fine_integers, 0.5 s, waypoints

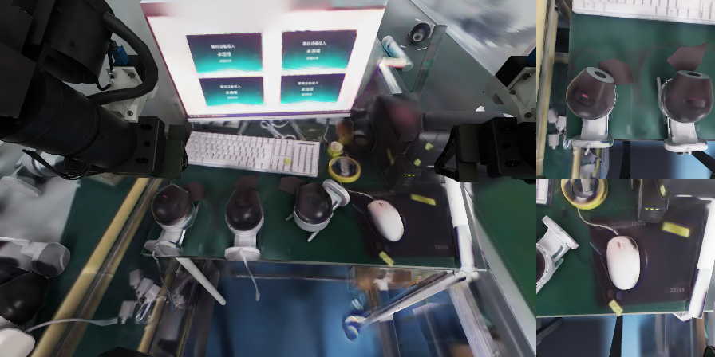R 276 -268 299, 45 0 -89, -3 -100 -1, 92. L 274 194 303, 49 2 -87, 0 -100 -2, 91. Camera 51 5 553, 61 5 -79, 5 -100 -3
27595,-26815,29882,-30540,446,-7261,9164,27423,19404,30299,-30173,73,-7858,9132

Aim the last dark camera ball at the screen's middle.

27587,-26810,29878,-30551,436,-7244,9216,27447,19404,30460,-30162,124,-7925,9217
